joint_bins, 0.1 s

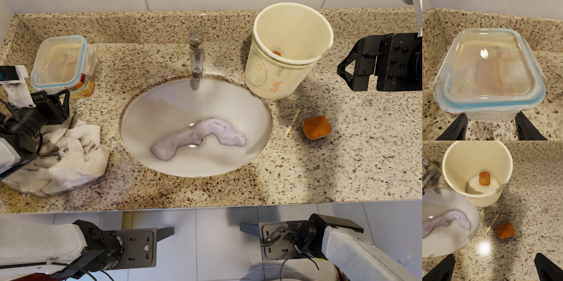R joints -12 66 85 -73 -6 -10, 265 -266 300, 58 -1 -81, -1 -100 1, 91. L joints 36 99 34 34 36 13, 383 387 82, 91 -6 -41, -3 -100 9, 56. Camera 54 3 564, 35 -4 -94, -5 -100 2

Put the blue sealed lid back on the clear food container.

128 128 128 128 128 128 245 128 128 128 128 128 128 119
